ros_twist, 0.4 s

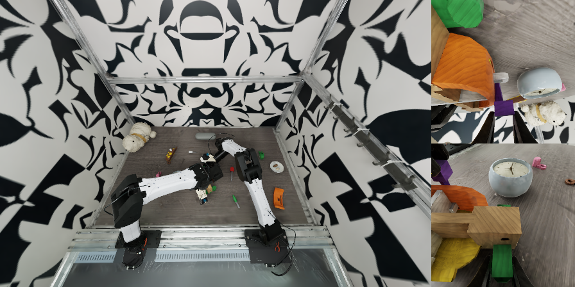R 368 6 26, -42 76 -50, 88 48 0, 22. L 263 52 97, 47 31 -83, -44 89 9, 19. Camera -54 -57 801, 63 -1 -78, -1 -100 1

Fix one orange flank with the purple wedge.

right_twist: {linear: {x: 0.000, y: 0.000, z: 0.000}, angular: {x: 0.00, y: 0.00, z: 0.00}}
right_gripper: {position: 0.000}
left_twist: {linear: {x: -0.001, y: 0.001, z: -0.001}, angular: {x: 0.00, y: 0.00, z: 0.00}}
left_gripper: {position: 0.000}
